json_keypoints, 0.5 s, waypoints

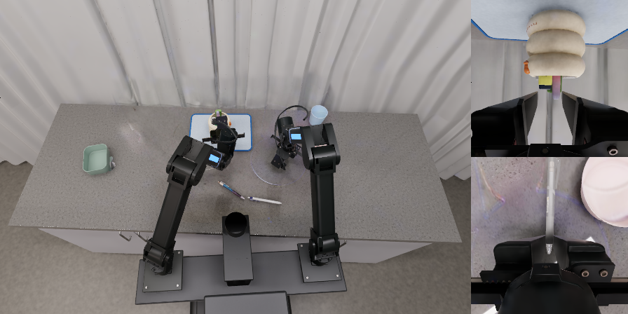R 466 -245 48, 29 -22 -93, -66 -75 -3, 10. L 541 44 131, 91 5 -42, -6 100 -2, 30. Camera -148 28 1116, 49 -3 -87, -6 -100 0
{"right": {"points": [430.9, -219.3, 160.2, 475.6, -234.3, 48.9, 455.6, -256.7, 47.9]}, "left": {"points": [431.8, 38.0, 181.6, 539.0, 68.9, 130.9, 542.2, 19.2, 131.8]}}

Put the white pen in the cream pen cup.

{"right": {"points": [426.7, -164.9, 232.2, 493.9, -181.5, 133.6, 477.3, -189.4, 125.7]}, "left": {"points": [394.5, 77.9, 214.5, 457.1, 102.7, 111.3, 469.1, 48.6, 120.9]}}
